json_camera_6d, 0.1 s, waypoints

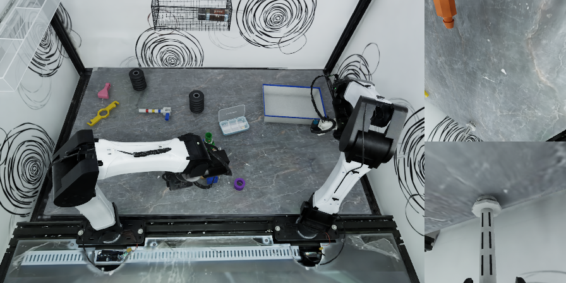R 486 0 906, 46 65 61, 47 -76 45, 32. L -129 92 796, -41 12 90, 19 98 -4, 31. Camera 860, 3 -53 -85
{"right": {"position": [0.486, 0.000, 0.906], "rotation": [-0.753, -0.078, 0.653, 0.471, -0.757, 0.452], "gripper": 0.032}, "left": {"position": [-0.129, 0.092, 0.796], "rotation": [0.890, -0.155, 0.428, 0.192, 0.980, -0.044], "gripper": 0.031}}

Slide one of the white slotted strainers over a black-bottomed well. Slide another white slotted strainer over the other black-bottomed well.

{"right": {"position": [0.488, 0.007, 0.906], "rotation": [-0.753, -0.046, 0.656, 0.465, -0.743, 0.482], "gripper": 0.032}, "left": {"position": [-0.129, 0.092, 0.795], "rotation": [0.890, -0.162, 0.425, 0.199, 0.979, -0.044], "gripper": 0.032}}
